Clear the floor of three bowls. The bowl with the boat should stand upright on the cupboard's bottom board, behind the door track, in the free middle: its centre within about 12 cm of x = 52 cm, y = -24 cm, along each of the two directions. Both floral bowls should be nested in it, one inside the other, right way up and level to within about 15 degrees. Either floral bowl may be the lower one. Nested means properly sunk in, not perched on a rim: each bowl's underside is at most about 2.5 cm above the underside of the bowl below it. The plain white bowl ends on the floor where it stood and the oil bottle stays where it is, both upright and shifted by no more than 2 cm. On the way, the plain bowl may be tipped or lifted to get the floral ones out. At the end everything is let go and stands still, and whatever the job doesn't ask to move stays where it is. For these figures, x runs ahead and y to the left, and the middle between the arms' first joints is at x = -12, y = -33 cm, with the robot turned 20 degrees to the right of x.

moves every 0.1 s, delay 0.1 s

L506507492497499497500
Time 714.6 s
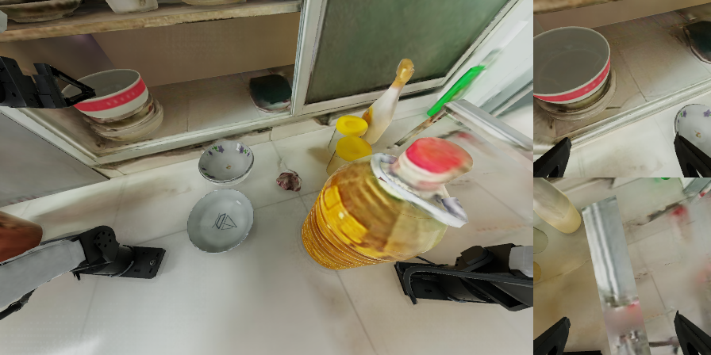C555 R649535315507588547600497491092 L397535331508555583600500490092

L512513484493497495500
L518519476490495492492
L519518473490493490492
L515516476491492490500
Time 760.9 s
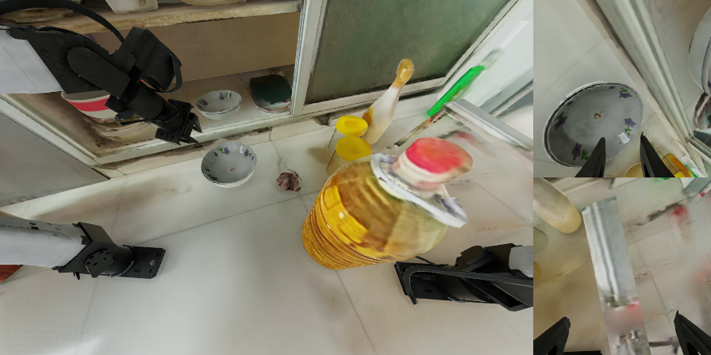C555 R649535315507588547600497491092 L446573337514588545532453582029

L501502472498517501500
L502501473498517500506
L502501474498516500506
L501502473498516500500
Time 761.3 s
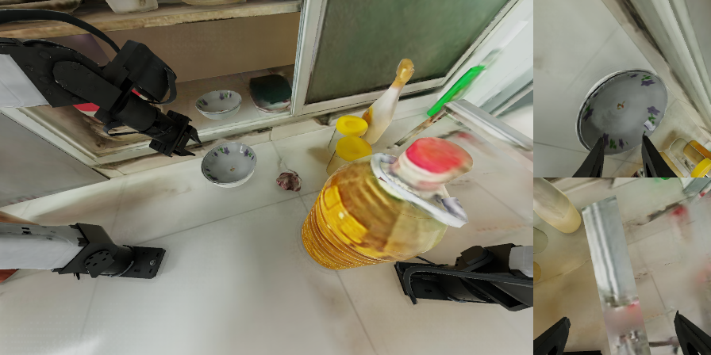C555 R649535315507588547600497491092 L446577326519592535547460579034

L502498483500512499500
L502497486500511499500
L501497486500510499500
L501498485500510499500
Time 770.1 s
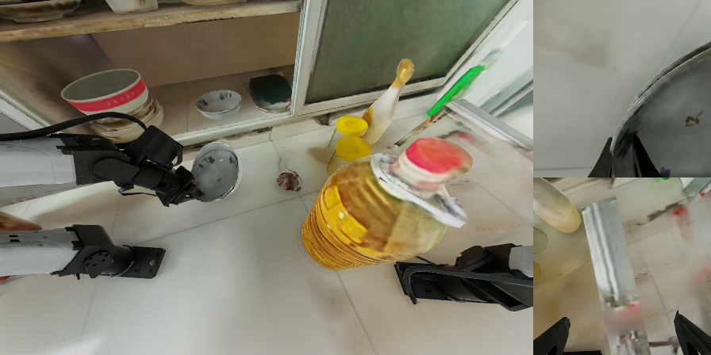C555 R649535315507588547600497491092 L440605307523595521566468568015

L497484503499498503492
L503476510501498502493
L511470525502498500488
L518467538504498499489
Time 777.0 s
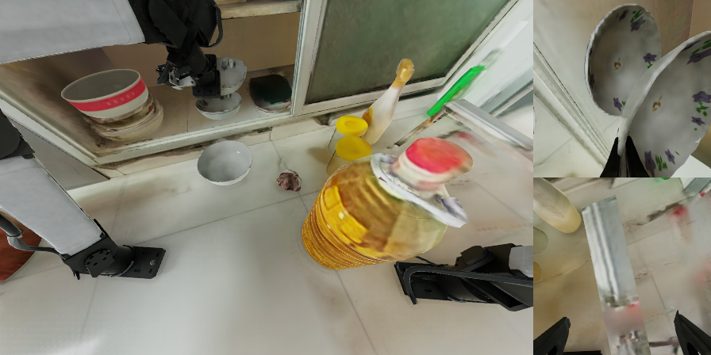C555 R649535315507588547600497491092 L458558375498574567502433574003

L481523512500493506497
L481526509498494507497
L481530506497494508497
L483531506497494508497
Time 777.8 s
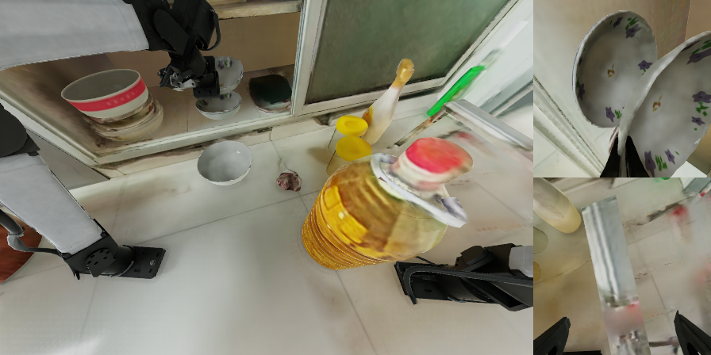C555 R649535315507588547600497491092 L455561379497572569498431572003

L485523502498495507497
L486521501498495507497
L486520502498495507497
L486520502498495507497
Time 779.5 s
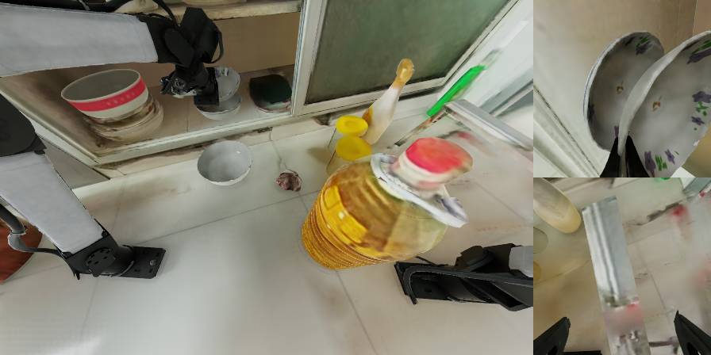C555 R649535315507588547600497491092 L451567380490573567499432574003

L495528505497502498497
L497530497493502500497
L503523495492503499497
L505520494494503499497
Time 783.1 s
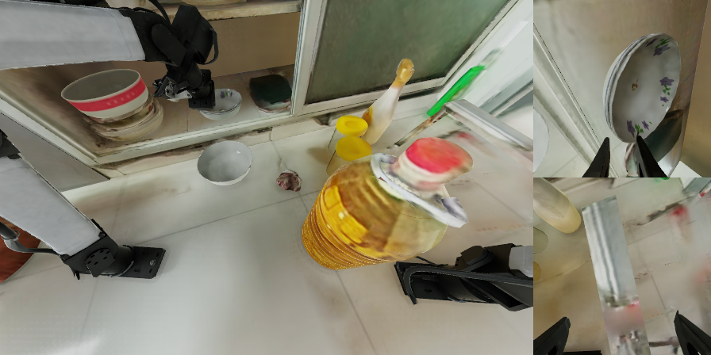C555 R649535315507588547600497491092 L451566373492577564499436577021

hold
hold
hold
hold
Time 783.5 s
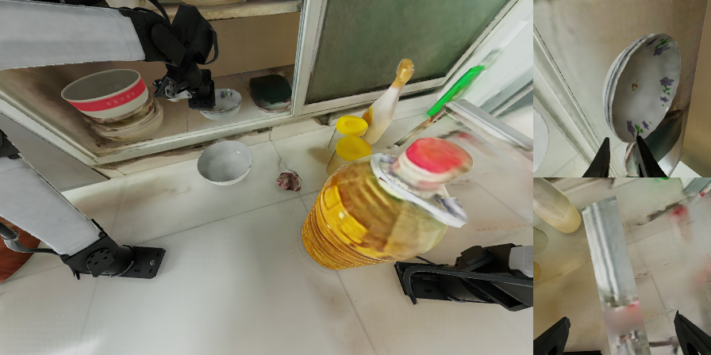C555 R649535315507588547600497491092 L451566373492577564499436577021

hold
hold
hold
hold
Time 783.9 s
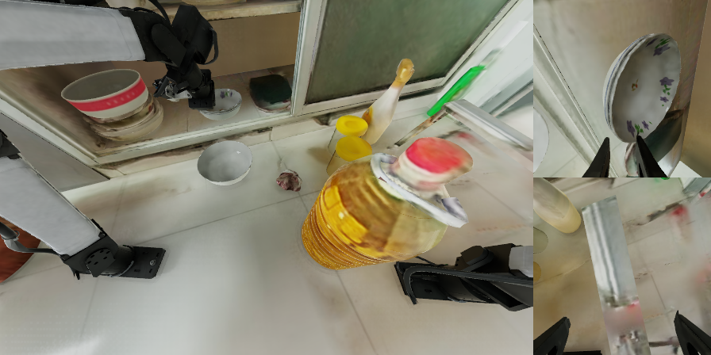C555 R649535315507588547600497491092 L451566373492577564499436577021

done
